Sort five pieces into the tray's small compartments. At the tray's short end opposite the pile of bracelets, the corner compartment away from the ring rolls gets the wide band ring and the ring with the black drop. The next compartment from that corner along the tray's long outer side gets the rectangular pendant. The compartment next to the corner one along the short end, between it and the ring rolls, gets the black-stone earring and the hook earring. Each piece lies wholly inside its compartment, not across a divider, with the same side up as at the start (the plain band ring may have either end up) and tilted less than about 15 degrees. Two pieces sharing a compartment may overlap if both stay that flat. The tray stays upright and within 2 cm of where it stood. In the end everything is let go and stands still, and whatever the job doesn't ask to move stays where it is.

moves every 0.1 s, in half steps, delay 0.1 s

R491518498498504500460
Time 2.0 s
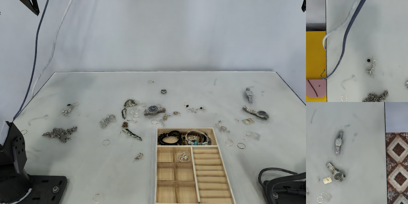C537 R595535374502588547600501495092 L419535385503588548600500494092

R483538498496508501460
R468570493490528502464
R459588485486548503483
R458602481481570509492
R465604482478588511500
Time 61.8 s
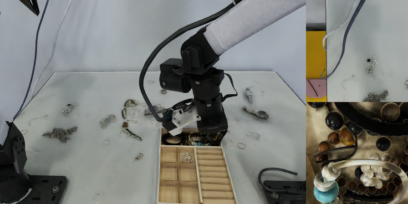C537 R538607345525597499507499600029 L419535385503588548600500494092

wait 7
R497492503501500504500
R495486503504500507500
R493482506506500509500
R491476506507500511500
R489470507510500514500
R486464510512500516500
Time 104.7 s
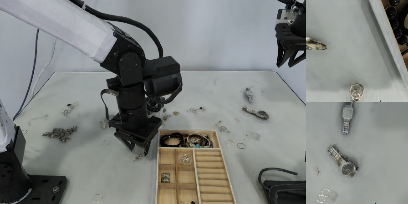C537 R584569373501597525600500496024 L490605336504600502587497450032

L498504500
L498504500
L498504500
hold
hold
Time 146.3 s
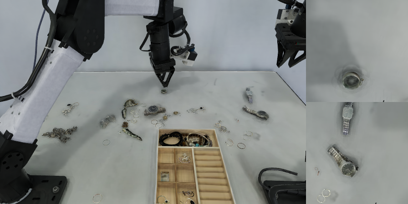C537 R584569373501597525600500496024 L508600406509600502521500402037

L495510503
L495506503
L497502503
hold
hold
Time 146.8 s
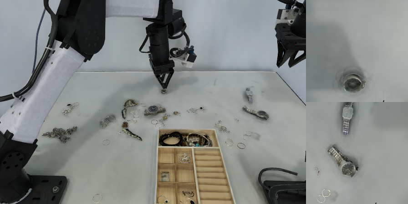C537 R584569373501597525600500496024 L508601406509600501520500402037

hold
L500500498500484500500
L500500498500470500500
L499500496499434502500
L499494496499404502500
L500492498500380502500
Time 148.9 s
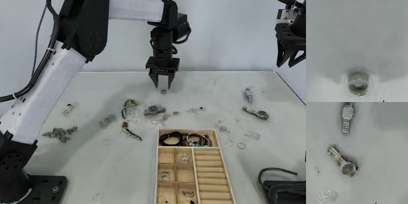C537 R584569373501597525600500496024 L507604406502600507598500478037

L503484503
L503484503
L505484503
L505486505
L505488505
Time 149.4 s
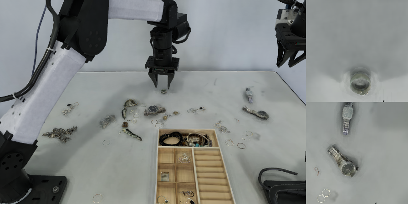C537 R584569373501597525600500496024 L507603406501600507598500478037

L502494501
hold
hold
hold
L500504498
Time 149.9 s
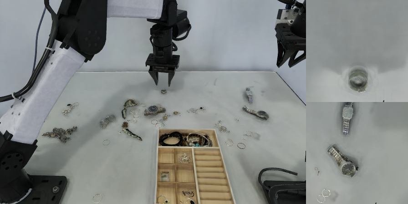C537 R584569373501597525600500496024 L507601406502600508598499478037

L500504498
L494514510500498500500
L487526522500496500500
L486536520
L487548515497496503500
L484556510493496506500
L482562504490498509500
L489568496490500509500
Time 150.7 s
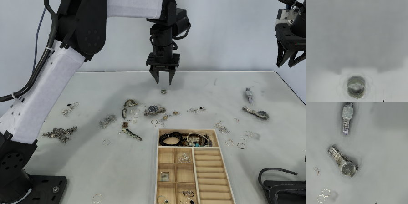C537 R584569373501597525600500496024 L508601408505599511598498479037

L496572493490502509500
L496564493492502508500
L494560493490502509500
L490558494490500509500
L490556494492500508500
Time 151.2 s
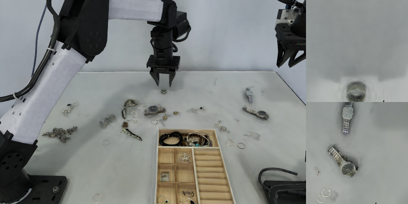C537 R584569373501597525600500496024 L508604409504599510598498479037

L491550496491500506500
L491548496491500506500
L491544496493500506500
L495530497
L498510499
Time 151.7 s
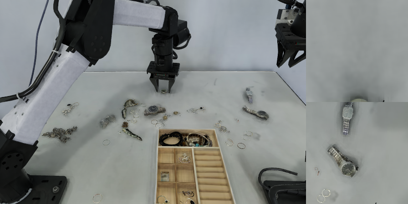C537 R584569373501597525600500496024 L508609408501600507598500479037

L498506499
L498506499
L498506499
L497506497
L499506496
L499506496
L497506497
L498506499
L497506497
L497506497
L498504499498500500495
L500502498498500500495
L500502498499500502495
L500502498499500502495
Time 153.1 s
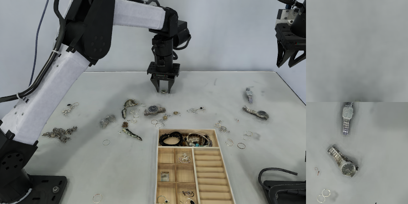C537 R584569373501597525600500496024 L508609408502600507598500478033

L498502499500500502495
L498502499500500502495
L496502499499500502495
L496502499499500502495
L498502499498500500495
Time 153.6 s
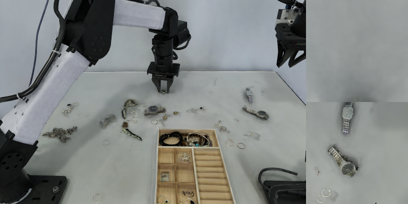C537 R584569373501597525600500496024 L508609408502600507598500478024

L500502500500500500495
hold
hold
hold
L500480502501500498495
L503458503505500495508
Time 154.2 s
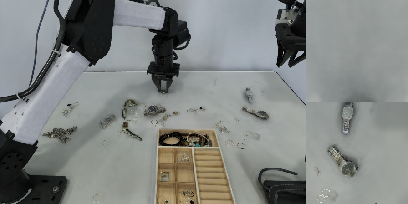C537 R584569373501597525600500496024 L508609408501600507598500478021

L505440503508500492500
L505424503510500491500
L505408485510512491500
L507392468512524489500
L508390437510552489500
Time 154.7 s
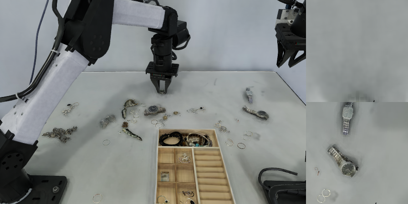C537 R584569373501597525600500496024 L506608406500600505597501477021

L514402404508576490500
L519420391508598490500
L519434389506610490500
L516440395504616491500
L513442400504620491500
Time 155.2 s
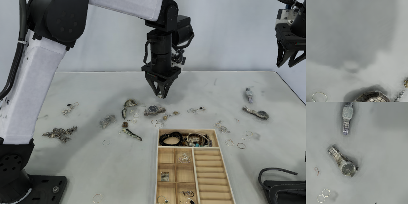C537 R584569373501597525600500496024 L505600385500600502574502432021

L516442404505624488500
L516444404505626488500
L517448406507628486500
L517452406505628486500
L514458404505628488500
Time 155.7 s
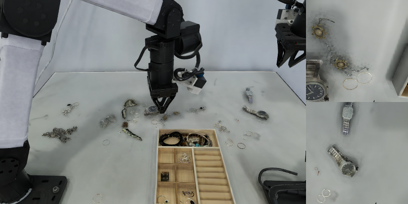C537 R584569373501597525600500496024 L504597365499600499506499400021

L514462404505628486500
L514466402507628486500
L512466403507626486500
L511468399506624484500
L510470397506620484500
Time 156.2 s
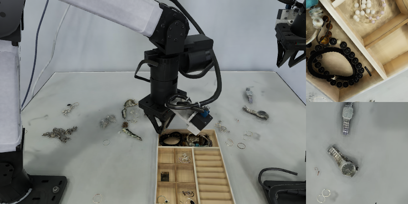C537 R584569373501597525600500496024 L505597343497600499432497427021

L509472391506616484500
L508474387506610484500
L507480391505592485500
L508482397503576485500
L508490430501546485500
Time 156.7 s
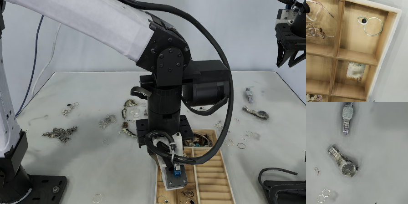C537 R584569373501597525600500496024 L504598320499600500401499489021

L508498457501524485500
L508490482499508488500
L508480490499504488500
L511476493499502488500
L511476493499502488500
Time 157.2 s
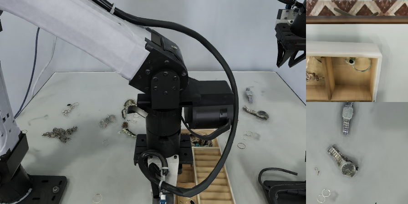C537 R584569373501597525600500496024 L504601314500600501400500504021

L511474493499502488500
L510474491499502488500
L509476494500502490500
L507484494498502492500
L503494497
hold
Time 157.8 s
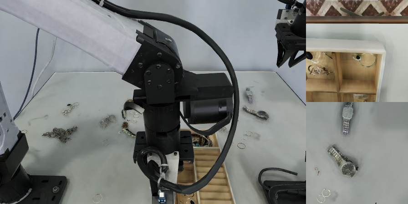C537 R584569373501597525600500496024 L505598313505600501400505505021

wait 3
L500510490499498502500
L499522480497498507500
L499526478498496509500
L498532482498494511500
L498534490498494511500
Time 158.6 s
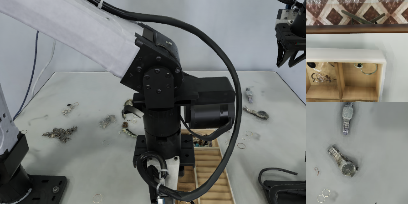C537 R584569373501597525600500496024 L505599310505600500400505507021

L499534496500494510500
L498534499500494510500
L498536499500494510500
L498530500500494510500
L496526499500494508500
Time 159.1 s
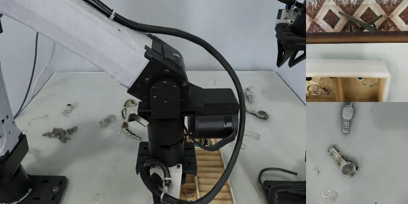C537 R584569373501597525600500496024 L506603309502600500400502506021

L496520501500494508500
L496518501499494506500
L496518499499496506500
L496518499499496506500
L496516501499496506500
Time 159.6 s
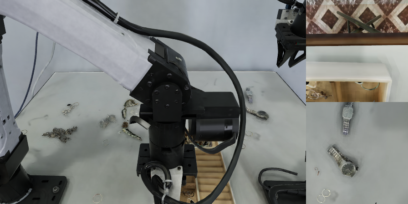C537 R584569373501597525600500496024 L506604309501600500400501505021

L498510500
hold
hold
hold
hold
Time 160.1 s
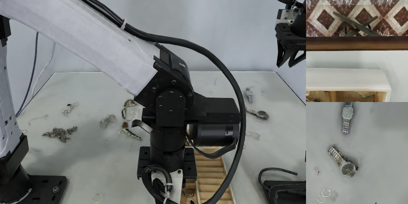C537 R584569373501597525600500496025 L505606309498600500400498504021

L503502512500498500500
L503506522500494500500
L504508516500498502500
L504508509
L503504503500502500514
L505500503
L505498503501504498496
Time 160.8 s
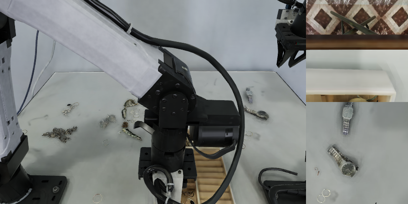C537 R584569373501597525600500496025 L505607310497600500400497502027

L503498503501502498495
L503498503
L503498503
L501498504
L501498504
L503480503501502496500
L505464503500502490500
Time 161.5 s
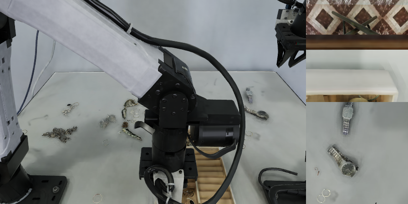C537 R584569373501597525600500496025 L505607310498600500400498503024

L505446503501502485500
L505430503502500481500
L509424522489500490512
L514426542479500499512
L534426564463502501506
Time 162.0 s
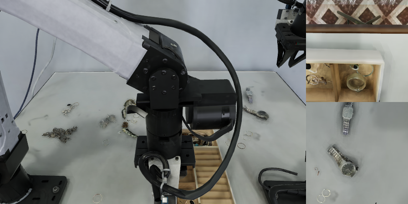C537 R584569373501597525600500496025 L505599313501600498400501502032

L545432567453506503500
L539456550459510501500
L534470531470512497500
L522478507482512494500
L518484496490510494500
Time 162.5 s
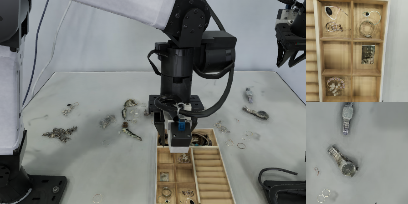C537 R584569373501597525600500496025 L510588326497597478400497501035

L509492496493504496500
L507494496495502497500
L505494497
L506494499
L506496501
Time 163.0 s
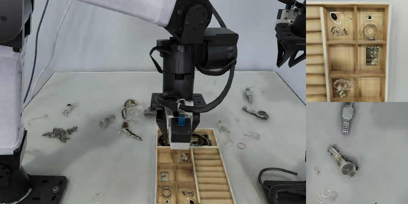C537 R584569373501597525600500496025 L511587325498597476400499504035

L504498501
L500500500
hold
hold
hold
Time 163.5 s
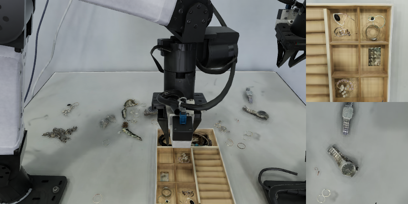C537 R584569373501597525600500496025 L512587325498597474400499504035

hold
hold
hold
hold
hold
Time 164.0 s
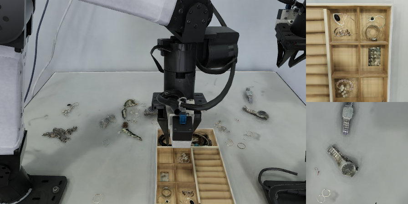C537 R584569373501597525600500496025 L512587325498597474400499504035

hold
hold
hold
hold
hold
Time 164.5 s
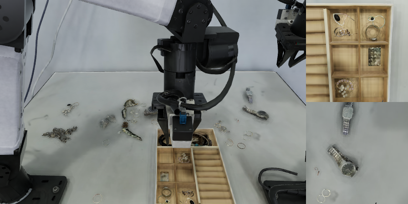C537 R584569373501597525600500496025 L512587325498597474400499504035

done
